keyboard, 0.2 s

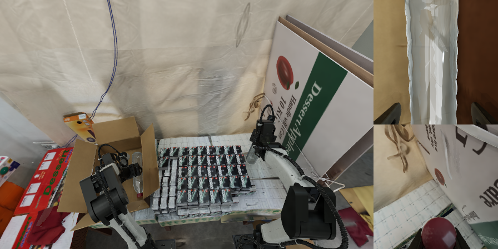R 378 653 503, 45 55 70, 86 -4 -51, 31. L -316 850 397, 23 87 44, 91 -35 21, 80. Camera 916, -2 75 66, 100 2 0

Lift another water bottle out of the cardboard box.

R> f6 x31 L> d5 f19 w9 x1
